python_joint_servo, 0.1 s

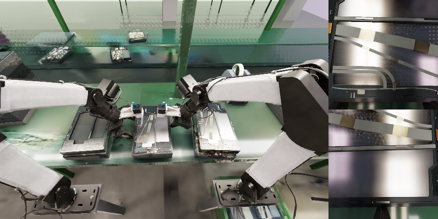R joints 31 98 59 -36 -26 -55, 255 -66 54, -3 50 -86, 100 1 -3, 0. L joints -22 94 52 -35 32 63, 253 110 49, -2 -56 -83, -100 -1 4, 94. Camera -71 -17 557, 64 -3 -77, -3 -100 1
right.servo_j([0.543, 1.707, 1.027, -0.622, -0.459, -0.962])
right.gripper.move(0.000)
left.servo_j([-0.388, 1.649, 0.914, -0.615, 0.556, 1.094])
left.gripper.move(0.094)

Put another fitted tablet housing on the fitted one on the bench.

right.servo_j([0.539, 1.694, 1.029, -0.627, -0.415, -0.972])
left.servo_j([-0.380, 1.659, 0.918, -0.664, 0.474, 1.092])
